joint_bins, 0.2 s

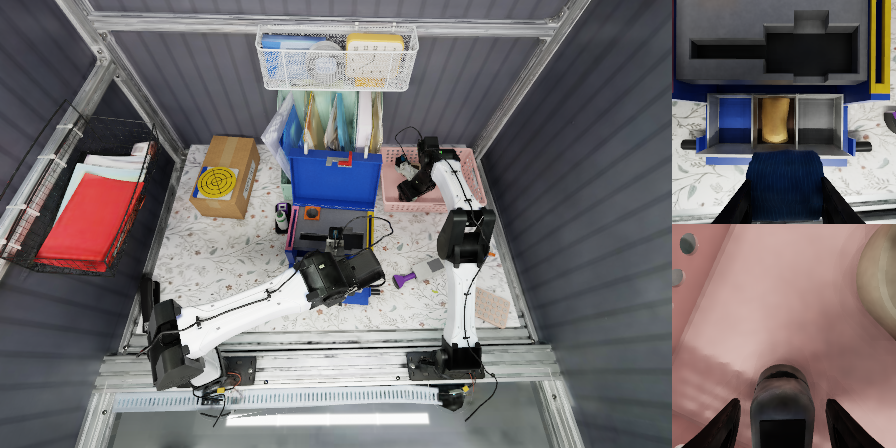R joints 1 147 135 -67 -6 -28, 539 -282 24, 18 11 -98, 48 -87 -1, 61. L joints -67 101 92 -69 -25 -58, 211 -7 171, 44 -2 -90, -9 -100 -2, 47. Camera 1 1 850, 46 -2 -89, -3 -100 1

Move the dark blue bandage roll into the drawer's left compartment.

128 128 128 128 128 128 170 139 111 103 143 130 141 115
